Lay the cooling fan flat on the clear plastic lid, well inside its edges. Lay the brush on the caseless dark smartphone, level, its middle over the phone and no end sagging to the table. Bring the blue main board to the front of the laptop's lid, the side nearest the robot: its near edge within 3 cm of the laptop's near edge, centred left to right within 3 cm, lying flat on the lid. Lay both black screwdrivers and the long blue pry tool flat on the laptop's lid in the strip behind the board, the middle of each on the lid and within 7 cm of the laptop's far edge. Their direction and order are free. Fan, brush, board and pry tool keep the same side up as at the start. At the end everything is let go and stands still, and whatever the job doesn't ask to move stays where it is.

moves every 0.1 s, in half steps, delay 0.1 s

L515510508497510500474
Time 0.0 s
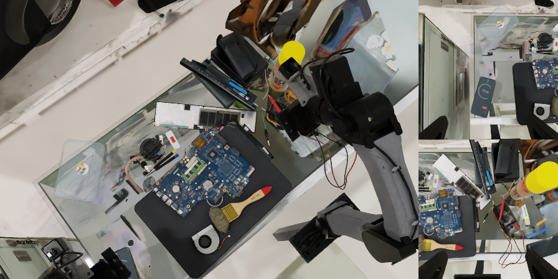C575 R548714326472589537578499562092 L440714239471589536578500563092

L529518512494518500474
L552532522490532502486
L565536526488542505500
L571534528486548509500
L568532525488550511500
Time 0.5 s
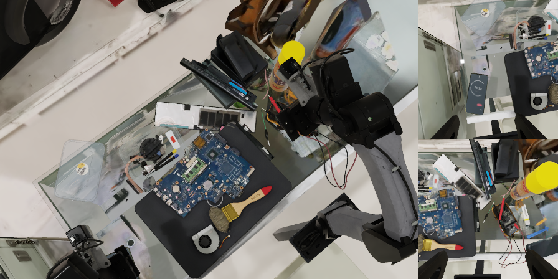C575 R548714326472589537578499562092 L449720244480592535587501549066

L565534526488550511500
L564536524488548511500
L565534526488548511500
L565534526488548511500
L565534526488548511500
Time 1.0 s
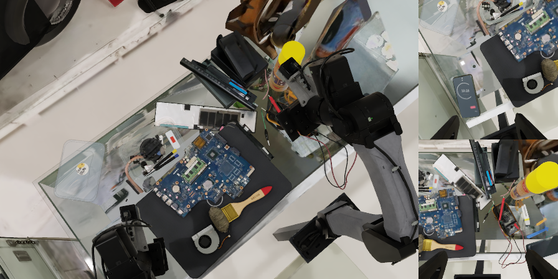C575 R548714326472589537578499562092 L464729250489595531598506517066

L563538526488548511500
L561542527486548509500
L561548530485548508500
L563550531483548507500
L564552530483550507500
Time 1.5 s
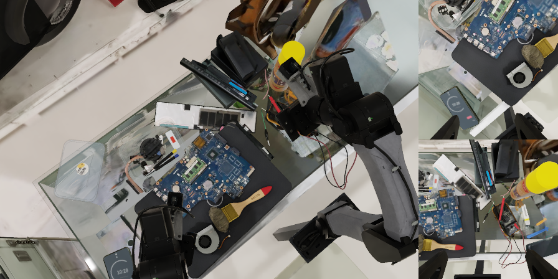C575 R548714326472589537578499562092 L480738257496597524598509480066

L563550529483550507500
L564550527483550507500
L566550528483550507500
L567550527483550507500
L564548527483550507500
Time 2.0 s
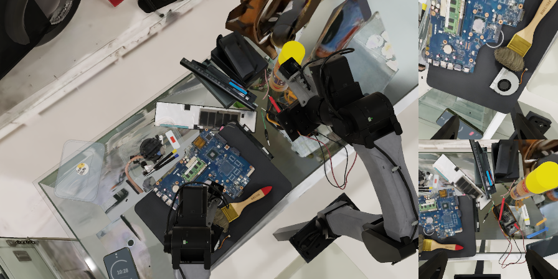C575 R548714326472589537578499562092 L494746262500599516588508452066

L566546528483552507500
L566540531485552505500
L565534536489552504500
L546518527495538503500
L535520520496530502500
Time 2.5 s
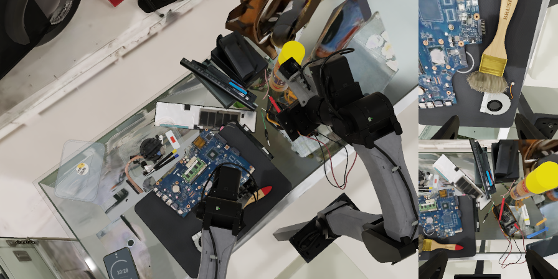C575 R548714326472589537578499562092 L508758268500600504567503426066

L529522515496526502500
L528528517494524500500
L526528515494522500500
L519516512497516500500
L513512509499512502500
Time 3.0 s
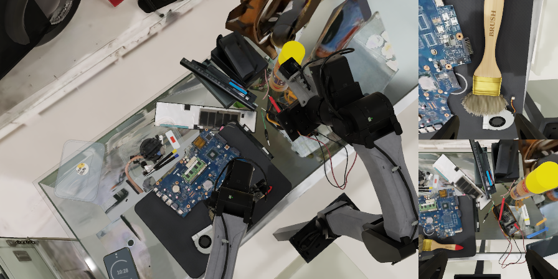C575 R548714326472589537578499562092 L512764271499600501558501418066

L509510505500510500500
L507516501499508502500
L505520497496508502500
L504526493493506502500
L502532489492506503500
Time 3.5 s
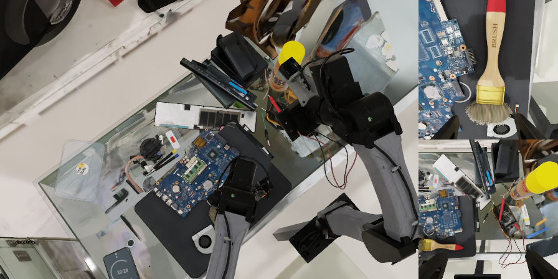C575 R548714326472589537578499562092 L513765273500600504556503417066

L502528486492506503500
L500522484492506503500
L502516486492506503500
L499514486492506503500
L500514484490506502500
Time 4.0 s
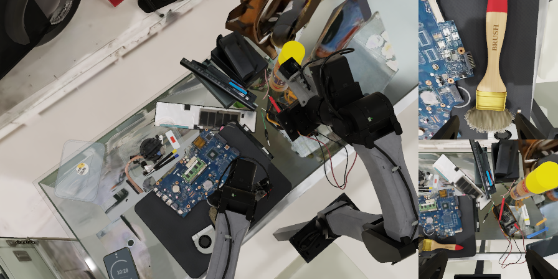C575 R548714326472589537578499562092 L514767273500600504556503417066

L500514484490506502500
L499514483492504503500
L499512483492504503500
L499512483492504503500
L499512483492504503500
L499512483492504503500
L499512483492504503500
L499512483490504502500
L499510483490504502500
L500510484492504503500
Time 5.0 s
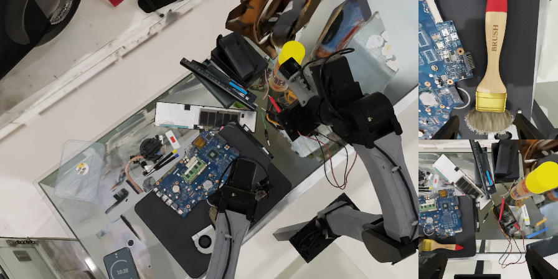C575 R548714326472589537578499562092 L514768273500600504555503417066

L498508485492504503500
L498508485492504503500
L498508485492504503500
L498508485493504502500
L498508485493504502500
L498508485492504503500
L499506486493504502500
L498506487493504502500
L498506487493504502500
L498506487493502502500
L498506487493502502500
L499512486492506503500
L500518484489508504500
L500520484489510504500
